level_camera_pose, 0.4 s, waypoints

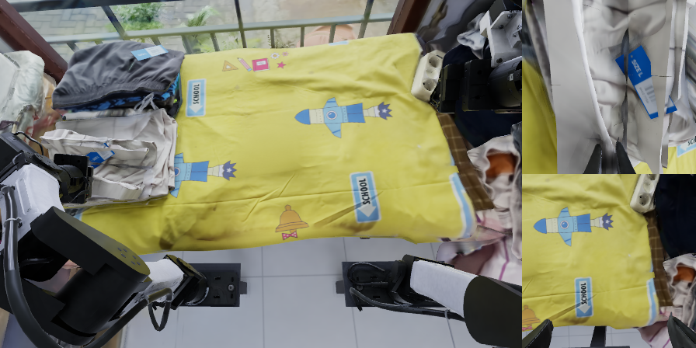R 288 404 284, 2 89 46, 100 0 -4, 92. L -466 595 252, -23 88 42, 12 -40 91, 10. Camera 724, -9 92 38, 100 9 0
R572601321502589546600500496092 L384649313477588542512460591010

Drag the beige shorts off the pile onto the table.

L383648313476588542512460591000
